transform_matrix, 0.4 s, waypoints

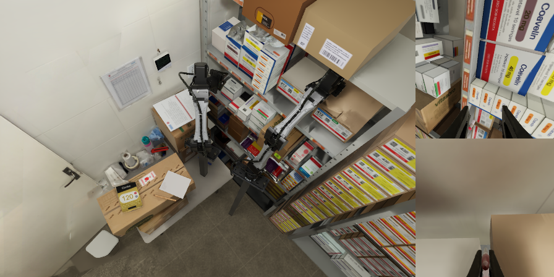R 462 -294 497, 89 -24 -38, -26 -96 0, 10. L 221 171 450, 88 -25 -40, 43 6 90, 40. Camera -493 -194 1407, 37 24 -90, 55 -84 0
right matrix: 0.370 -0.264 0.891 0.462 -0.099 -0.964 -0.245 -0.294 0.924 0.002 -0.383 0.497; gripper: 0.010
left matrix: 0.199 0.425 0.883 0.221 0.968 0.057 -0.246 0.171 -0.155 0.903 -0.400 0.450; gripper: 0.040

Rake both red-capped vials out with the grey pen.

right matrix: 0.378 -0.264 0.887 0.450 -0.097 -0.964 -0.246 -0.291 0.921 0.007 -0.390 0.493; gripper: 0.000
